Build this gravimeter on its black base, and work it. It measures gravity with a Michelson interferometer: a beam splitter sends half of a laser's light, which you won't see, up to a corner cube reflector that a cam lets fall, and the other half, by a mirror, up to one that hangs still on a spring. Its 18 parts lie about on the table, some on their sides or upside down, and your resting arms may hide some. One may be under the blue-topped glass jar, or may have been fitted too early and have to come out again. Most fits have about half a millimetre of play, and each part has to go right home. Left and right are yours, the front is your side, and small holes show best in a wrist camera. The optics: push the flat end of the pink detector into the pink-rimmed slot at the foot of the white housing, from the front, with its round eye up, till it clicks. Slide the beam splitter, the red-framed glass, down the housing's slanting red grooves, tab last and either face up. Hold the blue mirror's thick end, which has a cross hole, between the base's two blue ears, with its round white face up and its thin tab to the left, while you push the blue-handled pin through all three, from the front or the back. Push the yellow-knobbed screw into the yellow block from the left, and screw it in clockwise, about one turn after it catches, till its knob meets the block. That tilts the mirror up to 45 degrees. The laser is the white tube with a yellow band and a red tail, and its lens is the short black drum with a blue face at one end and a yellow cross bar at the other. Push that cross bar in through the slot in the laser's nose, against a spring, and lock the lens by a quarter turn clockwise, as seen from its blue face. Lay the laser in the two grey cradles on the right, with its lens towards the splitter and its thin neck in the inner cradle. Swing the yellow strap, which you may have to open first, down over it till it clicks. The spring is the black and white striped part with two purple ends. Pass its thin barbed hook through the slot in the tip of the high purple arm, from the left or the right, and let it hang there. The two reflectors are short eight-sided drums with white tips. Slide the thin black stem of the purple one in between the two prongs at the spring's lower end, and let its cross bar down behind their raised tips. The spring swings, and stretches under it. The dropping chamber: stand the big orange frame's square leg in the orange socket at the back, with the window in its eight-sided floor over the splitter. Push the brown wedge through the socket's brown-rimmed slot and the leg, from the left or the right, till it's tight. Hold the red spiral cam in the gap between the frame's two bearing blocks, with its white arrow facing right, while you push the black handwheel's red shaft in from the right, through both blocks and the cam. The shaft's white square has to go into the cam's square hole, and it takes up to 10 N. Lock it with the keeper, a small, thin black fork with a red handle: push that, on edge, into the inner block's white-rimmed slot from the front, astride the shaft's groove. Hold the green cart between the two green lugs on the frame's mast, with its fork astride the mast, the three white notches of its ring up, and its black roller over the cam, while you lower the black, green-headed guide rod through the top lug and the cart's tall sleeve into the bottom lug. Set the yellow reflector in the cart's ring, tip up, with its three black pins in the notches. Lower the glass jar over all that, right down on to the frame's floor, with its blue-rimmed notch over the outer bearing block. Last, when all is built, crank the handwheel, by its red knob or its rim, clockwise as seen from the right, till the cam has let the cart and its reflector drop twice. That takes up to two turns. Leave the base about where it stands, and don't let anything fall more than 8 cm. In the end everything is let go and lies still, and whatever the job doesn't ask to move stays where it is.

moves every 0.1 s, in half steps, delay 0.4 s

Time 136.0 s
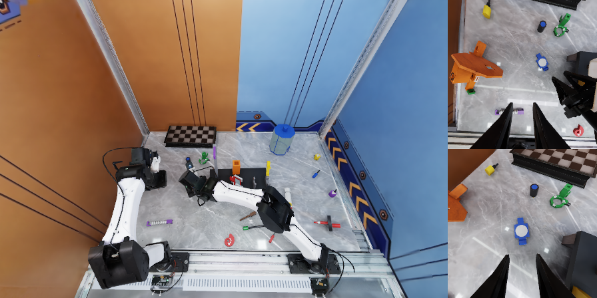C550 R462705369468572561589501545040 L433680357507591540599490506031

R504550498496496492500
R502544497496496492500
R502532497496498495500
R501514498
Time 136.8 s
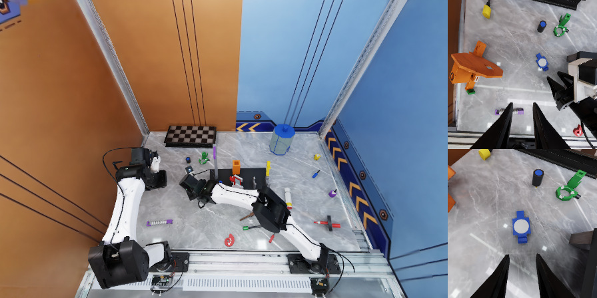C550 R462712369469574559588499547040 L433680357507591540599490506031

R502494501
R500494500
R500494500
R499494502
R499494502
R499494502
R500494500
R499494502
R499494502
R499494502
R500494500
R491508510500494500508
R482520519500488500508
R477524523500486500500
R481534528500488500500
R488540525498490499500
R490538522498492499500
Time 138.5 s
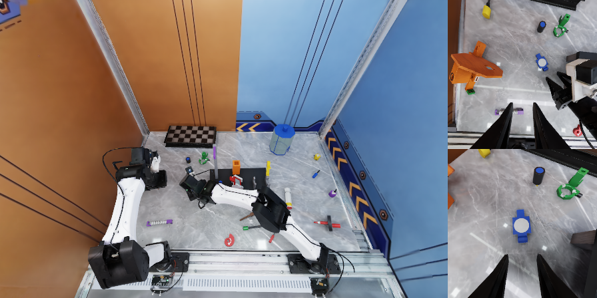C550 R461713369469575559588499548045 L433680357507591540599489506031

R488530518498494499500
R488524518
R489524517
R493528517
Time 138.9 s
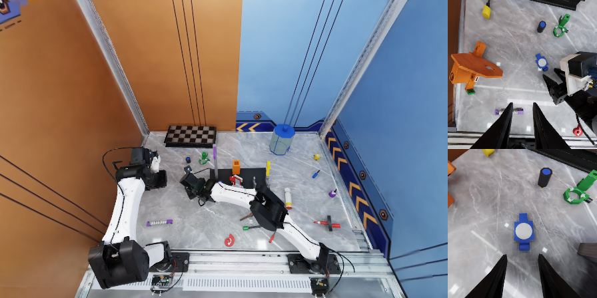C550 R459716372466575557586500552047 L433680357507591540599489506031

R497532519
R499530516
R498524513
R498518511
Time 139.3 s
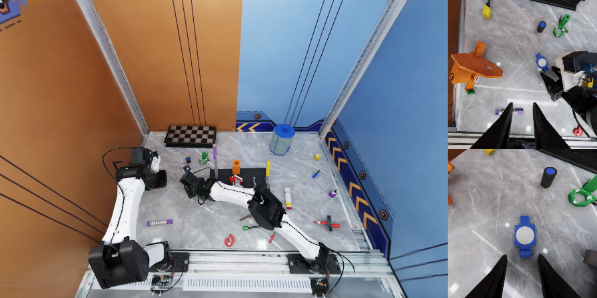C550 R458717374464574557585500553047 L433680357507591540599489506031

R496516509
R497518508
R498518506
R498516506
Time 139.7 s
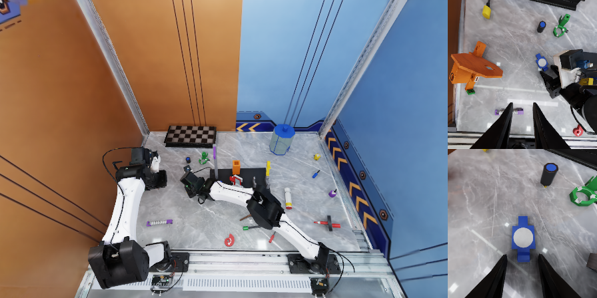C550 R458719375465575556585500553047 L433680357507591540599489506031

R499510504
hold
hold
R498496499
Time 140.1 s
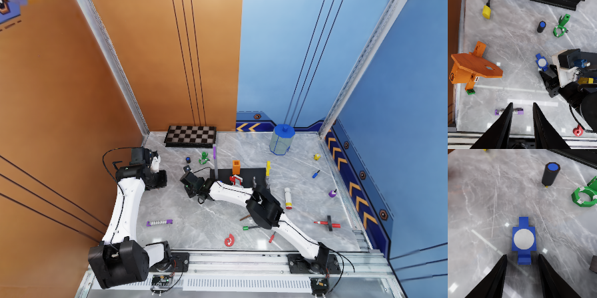C550 R457720375465575556584500554047 L433680357507591540599489506031

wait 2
R500498500500498500460
R500498500500498500460
R500498500500498500473
R500498500500500500482
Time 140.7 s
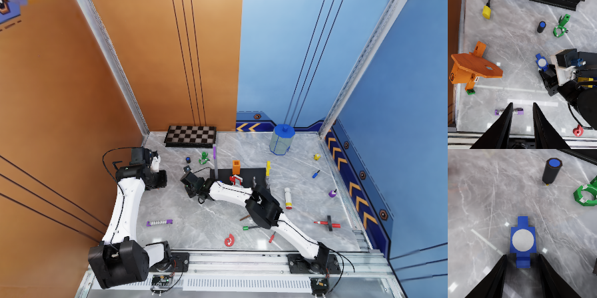C550 R457722376465575556584500554047 L433680357507591541599489506031

R502498501500500500482
R503498499500500500482
hold
hold
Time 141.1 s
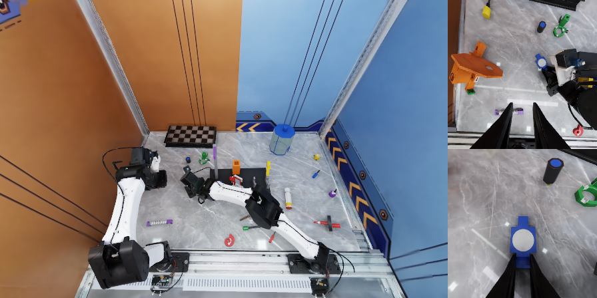C550 R457721376464575555584500554020 L433680357507591541599489506031

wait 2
R503470499
R503442499
R479422481497492512490
R455402467495482525490
R432392440491470542490
R417388420490460554490
R424392398487452559490
R427396379485446562490
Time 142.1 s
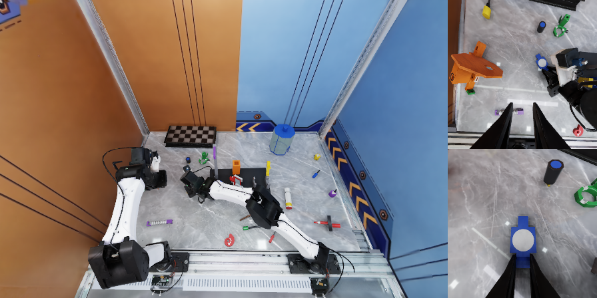C550 R457720375463576554583501556020 L433680357507591541599489506031

R445390367485440562490
R456376364486438563490
R481364374489438563490
R500356379492438562490
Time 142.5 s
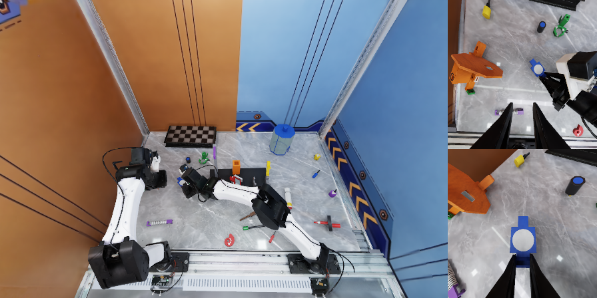C550 R450710366441570541571521567020 L433680357507591541599489506031

R526358383496438560490
R546362386500436558490
R570370403505438554490 L530490491496520495500
R588376417509442552490 L560480483493542488500
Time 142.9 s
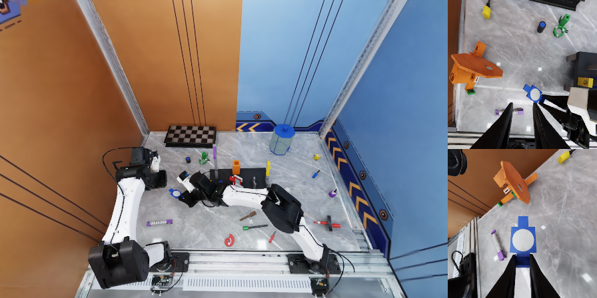C550 R449701348419556515544542579020 L433680357507591541599489506031

R606386432514446548490 L586470476494562484500
R620394441519450547490 L602468470495576479500
R629408466529460543490 L607472463500584476525
R636420488535470541490 L606472461503586473525
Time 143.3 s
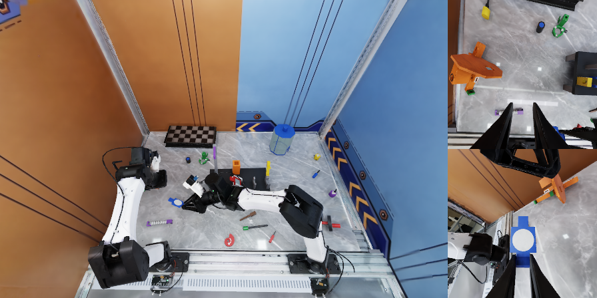C550 R458687332407536490511553584020 L434679357509591540599489503031

R627436526549488538490 L605472455511588469513
R618448551560504536490 L605468455518588466500
R587472564570514533490 L601466455525586464500
R565492565575520529490 L598464458531584461500
